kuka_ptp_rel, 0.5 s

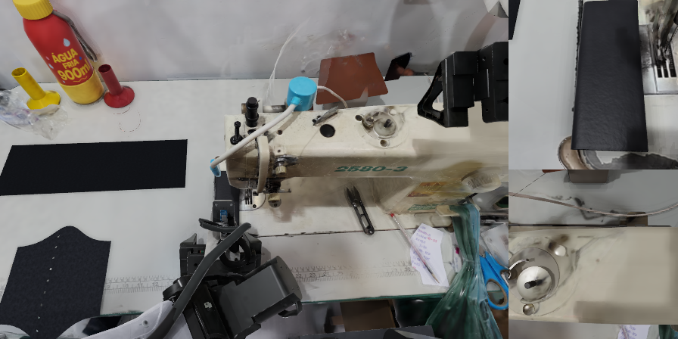R joints -14 77 99 -85 -5 -12, 269 -259 307, 47 -2 -88, 0 -100 2, 92. L joints -66 84 27 -11 -45 -53, 212 33 31, 77 5 -64, -1 -100 -8, 81. Camera 65 0 552, 48 -6 -88, -6 -100 4

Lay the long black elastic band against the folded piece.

L: PTP_REL {A1 0.01, A2 0.05, A3 0.32, A4 -0.55, A5 0.07, A6 -0.25}
L: GRIP(81.9)
